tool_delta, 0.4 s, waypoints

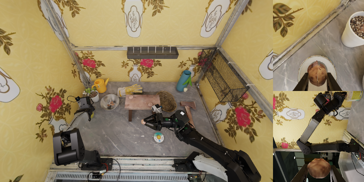R 41 612 272, -100 -2 2, -2 100 -3, 36. L -418 778 455, -48 71 51, 72 -1 69, 28. Camera 890, -2 77 63, 100 2 0

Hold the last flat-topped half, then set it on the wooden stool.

R500500500500500500491 L500499500501500500515
